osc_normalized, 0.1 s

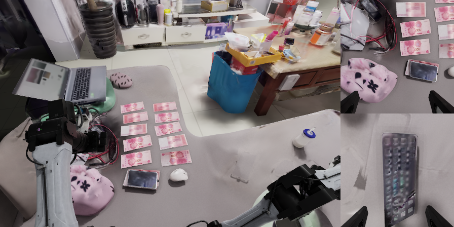R 170 -654 88, 30 -19 -94, -73 -68 -10, 76. L 273 229 300, 45 1 -89, 4 -100 1, 95. Camera -103 -42 831, 70 -2 -72, -6 -100 -2

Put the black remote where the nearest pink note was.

[0.000, 0.000, 0.000, 0.000, 0.000, 0.000, -0.63, 0.000, 0.000, 0.000, 0.000, 0.000, 0.000, -1.00]
